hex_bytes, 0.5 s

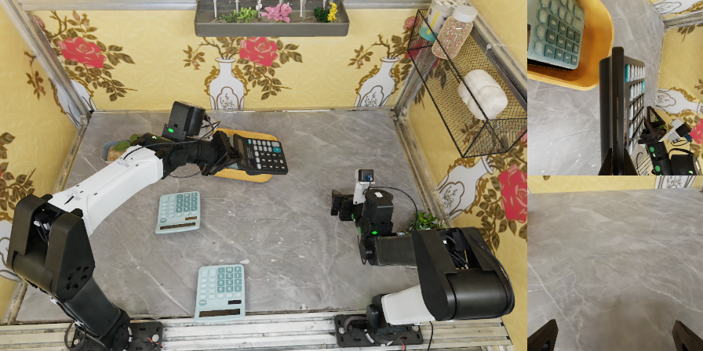R 261 763 465, -6 46 88, 100 5 4, 93. L -58 627 490, 67 63 39, 64 -76 13, 7. Camera 829, 1 82 57, 100 -2 0

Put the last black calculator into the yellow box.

800800800800800800000B837227BA7876C1899FFF
